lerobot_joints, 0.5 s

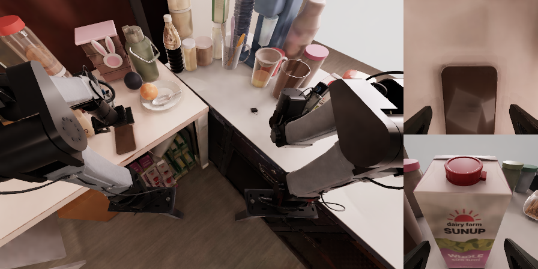R joints 0 90 16 53 56 15, 303 -360 110, 52 -83 -19, -84 -54 3, 92. L joints 28 88 49 -37 2 6, 264 355 40, 23 8 -97, 37 -93 1, 92. Camera -79 2 558, 51 5 -86, 3 -100 -4
{"right_j1.pos": -0.2, "right_j2.pos": 89.7, "right_j3.pos": 16.2, "right_j4.pos": 53.4, "right_j5.pos": 56.1, "right_j6.pos": 15.2, "right_grip.pos": 100, "left_j1.pos": 28.2, "left_j2.pos": 88.1, "left_j3.pos": 48.7, "left_j4.pos": -36.9, "left_j5.pos": 1.8, "left_j6.pos": 5.9, "left_grip.pos": 100}

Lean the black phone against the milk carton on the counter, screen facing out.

{"right_j1.pos": 7.4, "right_j2.pos": 81.5, "right_j3.pos": 15.2, "right_j4.pos": 42.0, "right_j5.pos": 64.0, "right_j6.pos": 21.5, "right_grip.pos": 100, "left_j1.pos": 28.2, "left_j2.pos": 88.1, "left_j3.pos": 48.7, "left_j4.pos": -36.9, "left_j5.pos": 1.8, "left_j6.pos": 5.9, "left_grip.pos": 100}
